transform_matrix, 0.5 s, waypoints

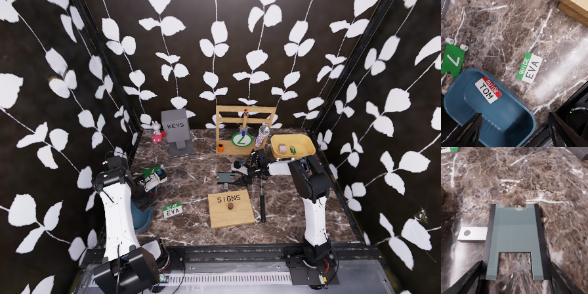R 375 -21 13, 5 82 -57, 100 -6 0, 69. L 193 342 185, 28 -16 -95, -76 -64 -11, 77. Camera -131 74 873, 64 -2 -77, -1 -100 1
right matrix: 0.030 0.998 0.049 0.375 0.570 -0.057 0.820 -0.021 0.821 0.003 -0.571 0.013; gripper: 0.069
left matrix: 0.590 -0.758 0.277 0.193 -0.749 -0.642 -0.161 0.342 0.300 -0.113 -0.947 0.185; gripper: 0.077

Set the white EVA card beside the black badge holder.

right matrix: 0.029 0.998 0.048 0.375 0.570 -0.056 0.820 -0.021 0.821 0.003 -0.570 0.013; gripper: 0.058
left matrix: 0.310 -0.948 0.068 0.218 -0.947 -0.314 -0.068 0.289 0.086 -0.043 -0.995 0.046; gripper: 0.078
